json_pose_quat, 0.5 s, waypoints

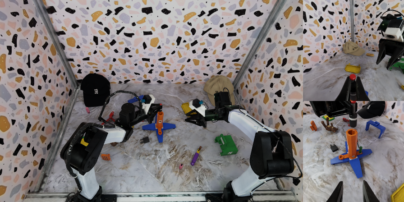R 354 -145 164, 23 84 -49, 97 -25 1, 30. L 388 6 212, 52 -86 0, -86 -52 1, 8. Camera -139 70 867, 65 -3 -76, -2 -100 3
{"right": {"position": [0.354, -0.145, 0.164], "rotation": [0.304, -0.680, -0.531, -0.403], "gripper": 0.030}, "left": {"position": [0.388, 0.006, 0.212], "rotation": [0.352, 0.616, -0.345, 0.615], "gripper": 0.008}}

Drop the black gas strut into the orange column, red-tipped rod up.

{"left": {"position": [0.390, 0.007, 0.212], "rotation": [0.347, 0.617, -0.343, 0.617], "gripper": 0.000}}
